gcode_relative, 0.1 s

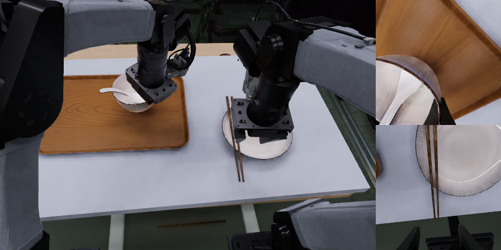R 199 -185 120, 6 -1 -100, -10 -100 0, 49. L 351 19 79, 16 9 -98, -76 -63 -18, 4. Camera -84 -5 564, 59 -10 -80, -10 -99 5

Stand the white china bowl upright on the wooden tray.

T1 G91 G1 X-0.6 Y1.0 Z-2.5 A0.0 B0.3 C0.2 S47.6
T2 G91 G1 X0.2 Y0.1 Z-0.7 A0.0 B0.0 C0.0 S0.4
